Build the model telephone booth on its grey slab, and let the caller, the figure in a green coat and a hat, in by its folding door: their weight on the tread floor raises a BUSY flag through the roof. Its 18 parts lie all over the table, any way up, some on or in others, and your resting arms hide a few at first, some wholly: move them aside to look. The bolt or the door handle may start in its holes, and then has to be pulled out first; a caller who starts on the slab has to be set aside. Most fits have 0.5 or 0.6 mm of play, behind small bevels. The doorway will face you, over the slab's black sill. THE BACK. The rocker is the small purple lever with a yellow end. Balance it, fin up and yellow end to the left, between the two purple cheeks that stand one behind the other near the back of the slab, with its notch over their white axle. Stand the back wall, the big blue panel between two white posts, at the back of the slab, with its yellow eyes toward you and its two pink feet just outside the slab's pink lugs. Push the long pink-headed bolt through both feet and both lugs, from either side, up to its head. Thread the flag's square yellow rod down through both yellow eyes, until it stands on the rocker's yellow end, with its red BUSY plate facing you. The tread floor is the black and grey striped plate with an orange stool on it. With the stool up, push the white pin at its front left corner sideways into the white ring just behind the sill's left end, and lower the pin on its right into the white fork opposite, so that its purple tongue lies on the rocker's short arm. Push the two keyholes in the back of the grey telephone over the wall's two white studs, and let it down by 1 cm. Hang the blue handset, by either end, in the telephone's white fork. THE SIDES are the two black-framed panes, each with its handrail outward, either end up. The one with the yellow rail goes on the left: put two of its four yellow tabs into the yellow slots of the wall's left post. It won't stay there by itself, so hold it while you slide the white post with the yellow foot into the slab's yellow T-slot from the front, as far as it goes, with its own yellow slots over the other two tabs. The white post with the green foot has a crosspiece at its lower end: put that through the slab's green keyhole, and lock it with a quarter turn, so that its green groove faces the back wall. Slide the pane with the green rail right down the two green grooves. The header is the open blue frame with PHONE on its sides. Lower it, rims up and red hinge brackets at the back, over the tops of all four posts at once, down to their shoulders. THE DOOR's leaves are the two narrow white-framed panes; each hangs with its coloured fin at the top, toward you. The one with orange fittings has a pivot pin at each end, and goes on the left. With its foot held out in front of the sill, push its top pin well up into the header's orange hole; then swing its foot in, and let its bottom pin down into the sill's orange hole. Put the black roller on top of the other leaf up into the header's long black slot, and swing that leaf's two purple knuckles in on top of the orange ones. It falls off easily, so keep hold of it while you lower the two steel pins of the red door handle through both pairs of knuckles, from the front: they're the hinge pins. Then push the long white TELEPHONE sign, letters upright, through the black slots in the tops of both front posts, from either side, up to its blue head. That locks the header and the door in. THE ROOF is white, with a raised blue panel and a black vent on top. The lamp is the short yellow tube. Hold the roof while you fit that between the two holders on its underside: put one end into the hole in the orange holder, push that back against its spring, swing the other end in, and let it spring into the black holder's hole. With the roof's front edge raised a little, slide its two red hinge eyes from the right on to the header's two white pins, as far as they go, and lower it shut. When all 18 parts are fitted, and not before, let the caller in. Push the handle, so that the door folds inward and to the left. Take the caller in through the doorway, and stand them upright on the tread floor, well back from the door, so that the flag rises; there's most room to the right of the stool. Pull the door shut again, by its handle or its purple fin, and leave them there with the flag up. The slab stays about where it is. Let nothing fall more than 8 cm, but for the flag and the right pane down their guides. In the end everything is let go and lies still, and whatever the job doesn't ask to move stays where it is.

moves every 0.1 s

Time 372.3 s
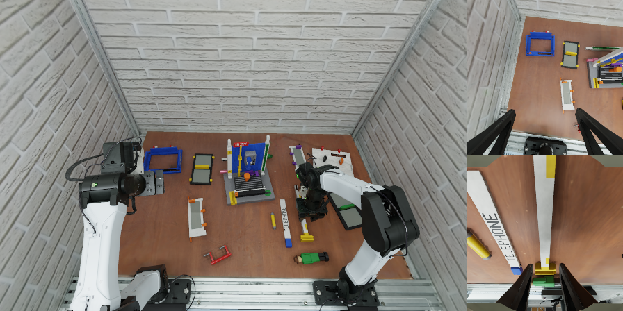C551 R575714344500598481600500502039 L436653347493583555599500514088

R499517500
R498515504
R498514504
R498512504
R498512503
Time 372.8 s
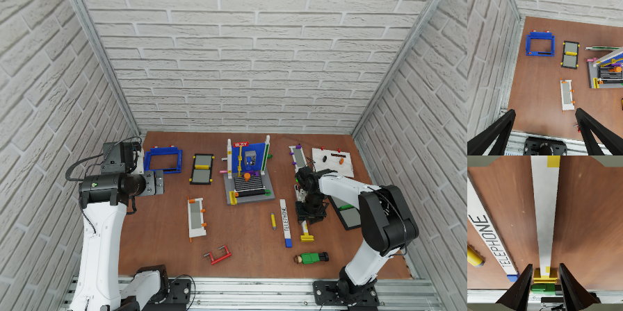C551 R575717344500598482600501503039 L436653347493583555599499514088

R499513502
R499514501
R499512501
R499509502
R499507503
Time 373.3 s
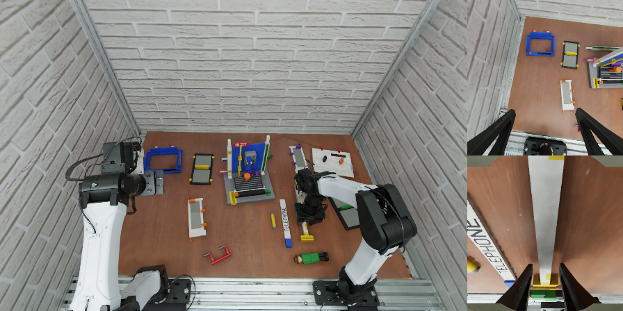C551 R575720343500598483600501503039 L436653347493583555599499514088

R499506502
R499506502
R500505501
R500504501
R500502501500501500468
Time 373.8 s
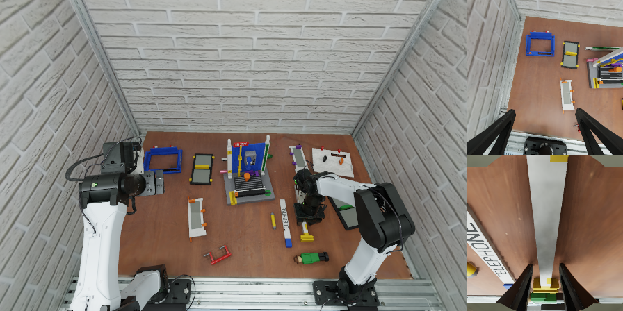C551 R575721344500598482600501502030 L436653347493583555599499514088

R500501501500501500468
R500500500500500500484
R500500500500500500492
R500500500500500500492
R500500500500500500492
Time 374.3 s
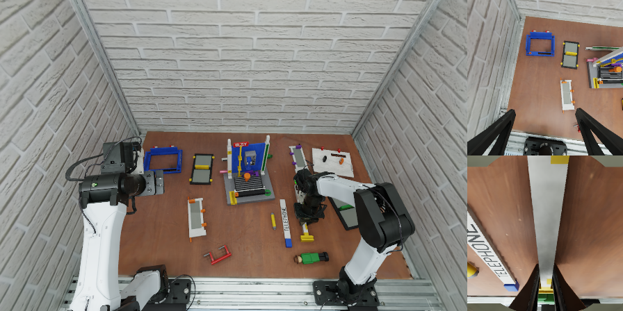C551 R574721344500598482600501502016 L436653347493583555599499514088

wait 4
R502493496498500500490 L512504508503503493500
R503485491496500499490 L525507516506505486500
R503485491496500499490 L523508516506505486500
R503480492496500499490 L529516515504506484500
R502477495 L534520515503507481500
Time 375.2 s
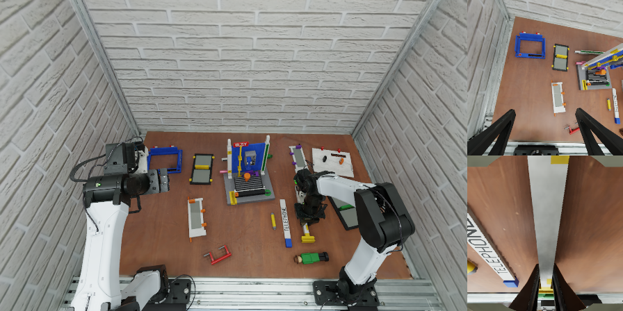C551 R575720342501598479600500502016 L441656350505581559599486510088

R501476497 L535521513503507482500
R498474501502500502490 L538523512502507481500
R496473504504499503490 L540523512502507480500
R495473505505499504490 L539523510502507481500
R492474506505498506490 L539524509501507480500
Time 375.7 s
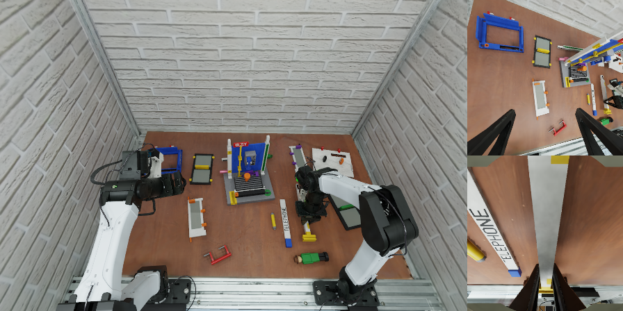C551 R574715343500598480600501502016 L454667353527578556594465503088

R490476505505496508490 L541524509501507480500
R488476505505495509490 L542524508500507480500
R484474506507493512490 L543526506499507481500
R481472508509492514490 L543527504498507482500
R479471509511491515490 L543529503497507483500
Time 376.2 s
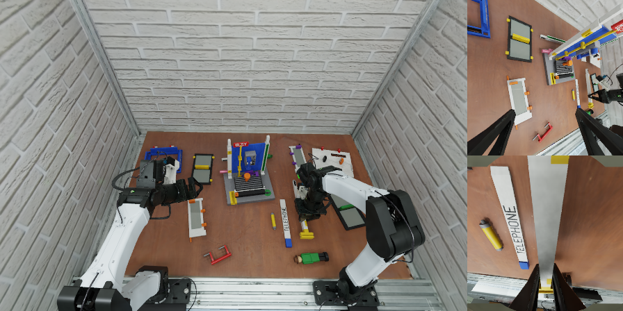C551 R571710343490598483599511505016 L468678354547572551585447498088

R483476509510492512490 L532520503498505487500
R481476509511492513490 L530520499497505488500
R480475510512491514490 L531522495496505488500
R477472511514490516490 L537530490493507488500
R481475509512491513490 L529526491493506490500
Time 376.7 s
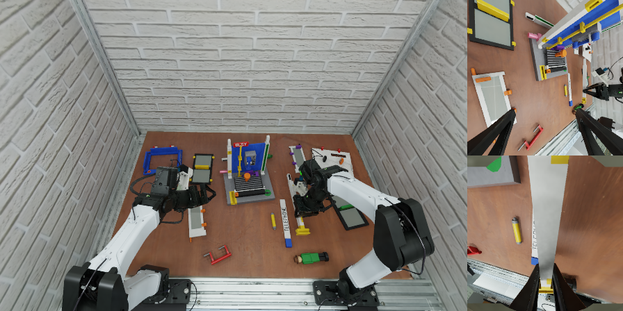C551 R565705345478597491596523513016 L479687352559569543577436497088

R479474508513490514490 L526524489494505491500
R476471507514488516490 L526525485494506492500
R477471507514489516490 L526525483493506493500
R475467506516487518490 L522529478491507496500
R473464506518486519490 L517530476490506498500
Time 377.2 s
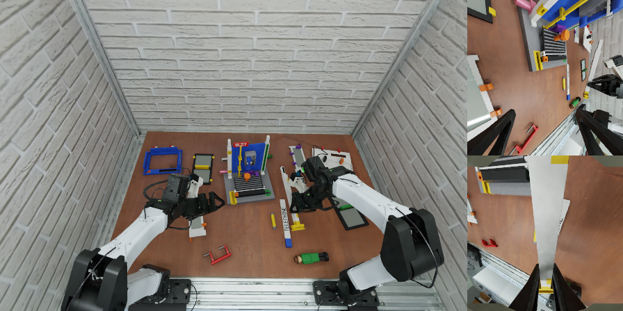C551 R559698347464593500590535525016 L487695347565568533573431498088

R470460505520484521490 L512524480493505499500
R468457506522483522490 L507517486494503499500
R467456508523482522490 L504509492497502498500
R466457510524482522490 L503506494498502498500
R464460513525482522490 L503507494498502499500
